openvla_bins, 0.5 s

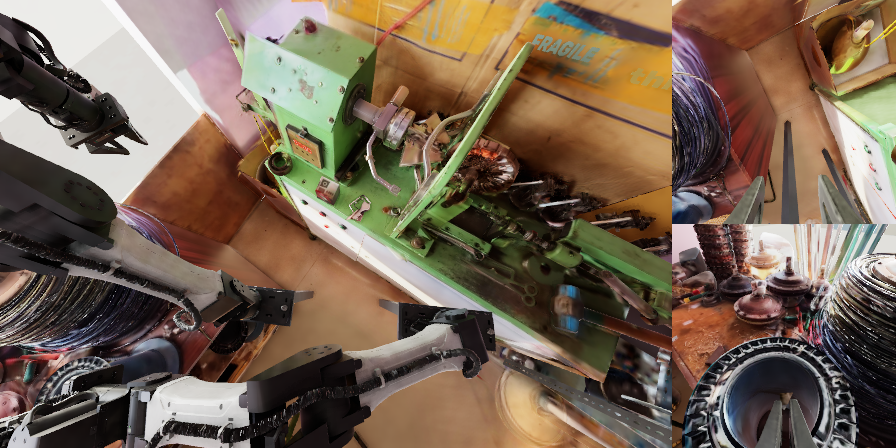R -481 321 391, -92 22 33, -12 -95 29, 6. L -440 -172 471, -3 17 98, 83 -54 12, 39. Camera 666, -5 -29 -96

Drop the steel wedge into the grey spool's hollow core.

128 128 128 129 129 128 10 128 129 129 127 129 127 105
